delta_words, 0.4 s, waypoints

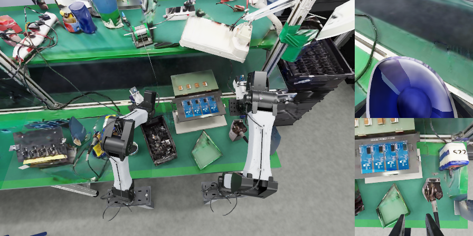R 226 675 404, -5 89 45, 100 1 9, 29. L -249 910 590, -50 57 65, 80 2 60, 94. Camera 980, -2 88 47, 100 2 0

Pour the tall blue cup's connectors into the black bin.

R near 1 tipaway 0 open 1 L right 2 up 83 near 5 tipaway 2 open 1
